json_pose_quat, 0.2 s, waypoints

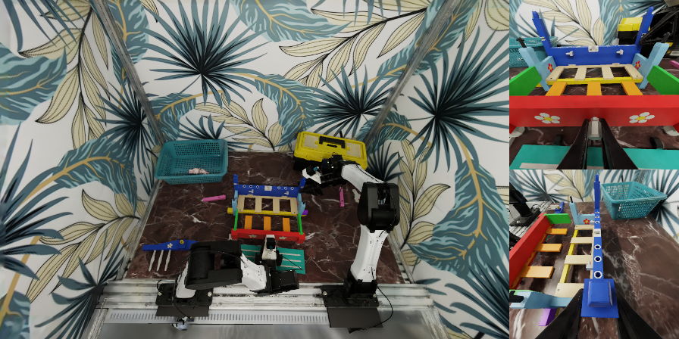R 415 -161 120, 4 86 -50, 100 -4 0, 41. L 185 -2 64, 97 -2 -24, -3 -100 -3, 17. Camera -114 68 893, 63 -1 -78, 0 -100 2
{"right": {"position": [0.415, -0.161, 0.120], "rotation": [0.345, -0.625, -0.599, -0.361], "gripper": 0.041}, "left": {"position": [0.185, -0.002, 0.064], "rotation": [0.001, -0.786, 0.020, -0.618], "gripper": 0.017}}

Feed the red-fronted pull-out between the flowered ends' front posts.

{"right": {"position": [0.415, -0.162, 0.118], "rotation": [0.343, -0.627, -0.601, -0.359], "gripper": 0.036}, "left": {"gripper": 0.000}}
